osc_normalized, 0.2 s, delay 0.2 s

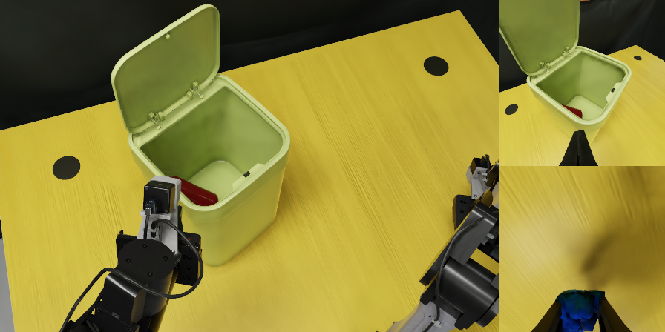R 187 -501 53, 10 -3 -99, -43 -90 -2, 33. L 247 25 364, 81 -44 -39, -48 -88 0, 0. Camera -80 32 1054, 46 -16 -87, -32 -95 0

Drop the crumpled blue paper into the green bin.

[0.019, 0.104, 0.108, 0.009, -0.048, 0.044, 0.37, 0.126, 0.085, 0.065, -0.049, -0.060, -0.052, 1.00]
